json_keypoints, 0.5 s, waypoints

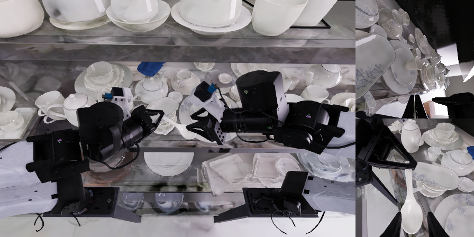R 170 -26 202, 30 79 -54, 93 -36 -1, 37. L 196 67 203, 72 -61 -32, -7 -53 85, 3. Camera -77 21 566, 58 -1 -81, 0 -100 1
{"right": {"points": [133.2, -120.4, 266.2, 143.1, -15.5, 202.1, 196.3, -36.3, 201.7]}, "left": {"points": [109.4, 140.0, 241.0, 195.5, 60.5, 212.6, 197.2, 72.9, 192.7]}}

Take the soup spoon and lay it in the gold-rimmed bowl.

{"right": {"points": [134.8, -108.3, 278.0, 141.3, -0.7, 218.3, 194.8, -18.7, 218.2]}, "left": {"points": [107.9, 134.7, 252.0, 195.0, 56.3, 224.5, 196.6, 66.6, 207.4]}}
